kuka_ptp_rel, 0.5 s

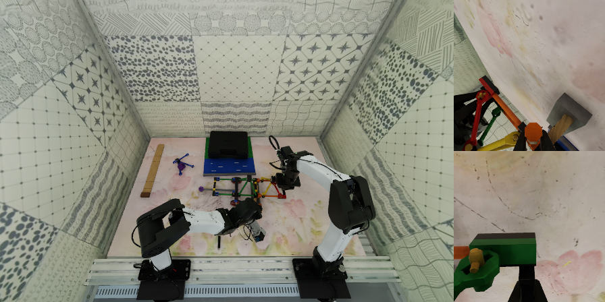R joints 15 103 76 -60 0 18, 326 -222 79, 2 0 -100, -5 -100 0, 10. L joints -64 100 46 18 -10 110, 224 -88 82, 49 -64 -59, 2 69 -73, 12. Camera -99 53 877, 64 0 -77, -1 -100 -1

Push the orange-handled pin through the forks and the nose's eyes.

R: GRIP(0.0)
L: PTP_REL {A1 0.45, A2 0.36, A3 0.37, A4 0.02, A5 0.32, A6 0.26}
L: GRIP(0.0)
